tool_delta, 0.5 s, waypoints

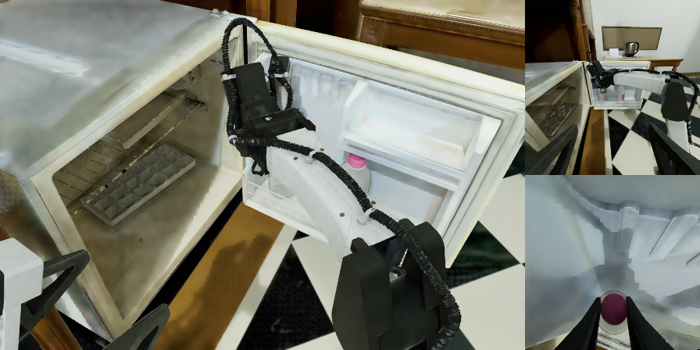R 36 432 604, 27 45 85, 96 -3 -28, 33. L -122 291 171, 54 4 84, 84 0 -54, 91. Camera 744, 0 69 73, 100 0 0

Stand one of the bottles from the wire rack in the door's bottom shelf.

R493498504504499501511 L500500500500500501501
